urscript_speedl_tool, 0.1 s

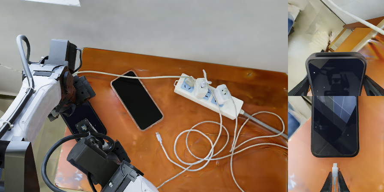R -111 822 92, -27 87 41, 84 0 55, 8. L -197 828 225, -6 99 8, 84 1 54, 84. Camera 846, 0 96 28, 100 0 0

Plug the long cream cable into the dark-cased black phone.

speedl(in_tool([0.000, 0.000, 0.000, 0.00, 0.00, 0.00]), a=5) # right
rq_move(255) # right
speedl(in_tool([0.000, 0.000, 0.000, 0.00, 0.00, 0.00]), a=5) # left
rq_move(135) # left
